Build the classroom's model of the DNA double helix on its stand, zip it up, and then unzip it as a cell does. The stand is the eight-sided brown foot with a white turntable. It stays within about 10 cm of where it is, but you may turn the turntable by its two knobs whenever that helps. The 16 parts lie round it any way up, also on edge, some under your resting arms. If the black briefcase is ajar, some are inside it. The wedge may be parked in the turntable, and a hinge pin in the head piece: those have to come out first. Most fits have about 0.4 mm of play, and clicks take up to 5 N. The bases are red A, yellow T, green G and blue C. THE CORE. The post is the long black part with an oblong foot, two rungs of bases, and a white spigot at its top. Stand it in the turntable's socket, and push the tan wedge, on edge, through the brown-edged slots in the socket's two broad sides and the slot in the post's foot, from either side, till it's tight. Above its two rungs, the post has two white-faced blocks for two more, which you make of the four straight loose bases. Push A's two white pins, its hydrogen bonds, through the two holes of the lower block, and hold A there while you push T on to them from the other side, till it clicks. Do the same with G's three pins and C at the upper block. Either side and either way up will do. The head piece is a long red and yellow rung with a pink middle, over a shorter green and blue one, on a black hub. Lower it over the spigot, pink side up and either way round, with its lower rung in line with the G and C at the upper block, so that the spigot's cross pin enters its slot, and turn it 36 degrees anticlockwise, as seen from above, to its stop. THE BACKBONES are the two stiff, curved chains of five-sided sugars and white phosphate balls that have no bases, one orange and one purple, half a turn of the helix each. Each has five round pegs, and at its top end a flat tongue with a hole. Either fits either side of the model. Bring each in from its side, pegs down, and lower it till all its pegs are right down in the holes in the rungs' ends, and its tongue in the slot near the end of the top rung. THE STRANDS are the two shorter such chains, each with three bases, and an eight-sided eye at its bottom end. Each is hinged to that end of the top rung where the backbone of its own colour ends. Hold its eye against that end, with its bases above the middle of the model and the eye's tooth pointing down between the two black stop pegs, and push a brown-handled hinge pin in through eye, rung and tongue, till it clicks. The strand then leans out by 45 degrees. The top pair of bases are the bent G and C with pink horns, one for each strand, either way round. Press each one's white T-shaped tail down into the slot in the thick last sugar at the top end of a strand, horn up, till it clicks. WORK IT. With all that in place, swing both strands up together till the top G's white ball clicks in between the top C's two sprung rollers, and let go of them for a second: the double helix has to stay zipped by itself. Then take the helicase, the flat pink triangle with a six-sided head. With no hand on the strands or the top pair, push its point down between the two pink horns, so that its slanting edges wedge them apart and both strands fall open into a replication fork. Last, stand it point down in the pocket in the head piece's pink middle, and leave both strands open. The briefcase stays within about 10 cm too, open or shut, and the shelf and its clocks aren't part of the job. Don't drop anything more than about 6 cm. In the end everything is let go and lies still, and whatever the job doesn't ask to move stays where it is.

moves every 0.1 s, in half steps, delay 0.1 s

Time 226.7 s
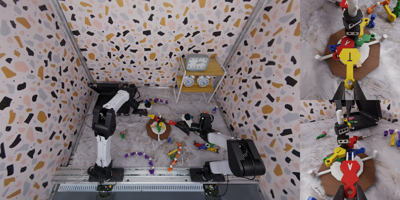C551 R547689354411529534537505593015 L499686369569570480469503405014

R484486500514500504490 L505522495494502501490
R482486499512500504490 L505518495494502501490
R482488497512498504490 L505512497
R486486502512500504490 L503508496
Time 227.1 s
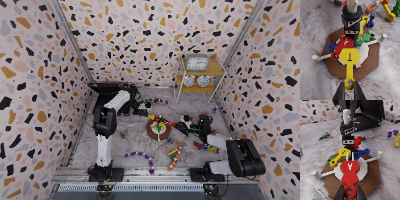C551 R545690352410528533536505593015 L500688369568570478468501405014

R491486507512500502490
R493484509512500502490
R493484509512500500490
R493484509512500500490
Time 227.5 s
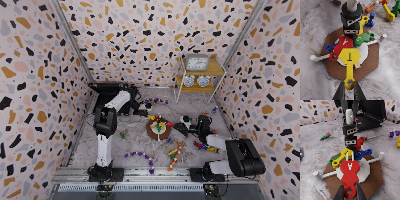C551 R545690351410527533535506593015 L500689369568569477468500405014

R495484509512500500490
R497484510512502502490
R499486510510502501490
R497490506506502501490
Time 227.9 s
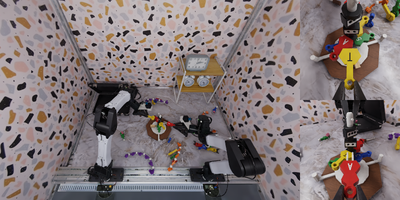C551 R544689352410526534536502593015 L500689369568569477468500405014

R498496502
hold
hold
hold
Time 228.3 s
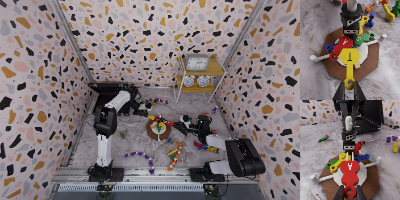C551 R544688352410525535536501593015 L500689369568569477468500405014

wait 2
R494500499502500500490
R490500499502502502490
R488502498
R488502502
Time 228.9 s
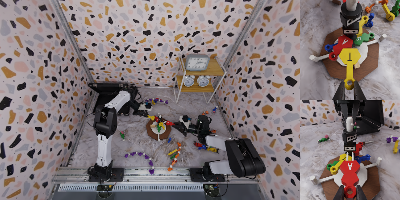C551 R542688352410525535536501593015 L500689369568569477468500405014

R486502510
R488504510500500500490
R493504509
R499500508
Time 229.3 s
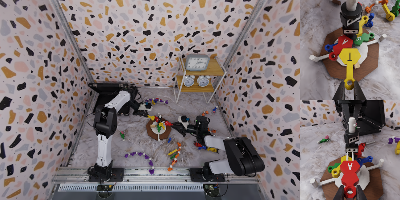C551 R541689352409525535536501593015 L500689369568569477468500405014

R499496508
R499496508
R499496508
R499496508
R499496506
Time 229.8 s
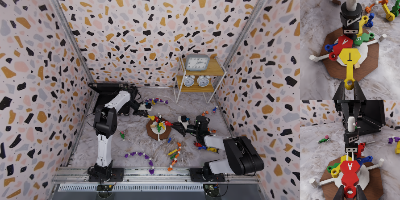C551 R541689352410525535536501593015 L500689369568569477468500405014

R499496504
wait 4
R498500502
R497500504502500502490
R497502504
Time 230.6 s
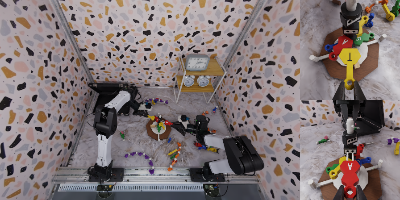C551 R540688353410524535536500593015 L500689369568569477468500405014

R498502502500500502490
hold
R496500497
R496500497
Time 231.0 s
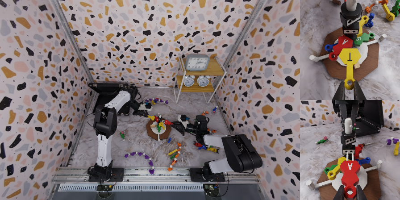C551 R540688354409523535536500593015 L500689369568569477468500405014

R496500497
R498502500
R498502500
hold
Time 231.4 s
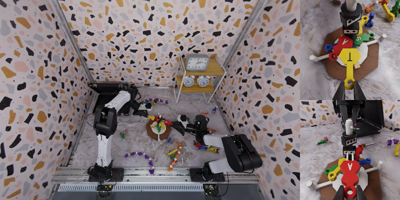C551 R540688354409523535536500593015 L500689369568569477468500405014

R498502500
R498502502498498500490
R496500501
R496500501
R494498501
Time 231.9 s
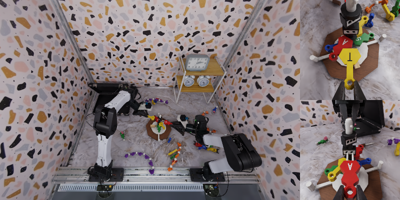C551 R539688354409523535536501593015 L500689369568569477468500405014

R493500503500496500490
R493500503
R495500503
hold
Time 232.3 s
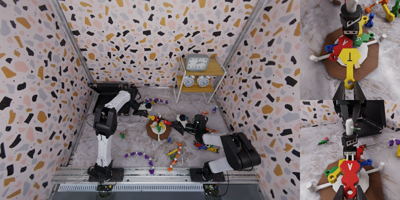C551 R538689354409523534535501594015 L500689369568569477468500405014

hold
hold
R491494507502500498490
R486492510
R486490512502502498490
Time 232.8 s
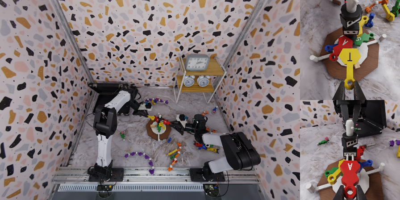C551 R538688355409524533534501594015 L500689369568569477468500405014

R486492510
R485492508
R485492508
R485492508502500500490
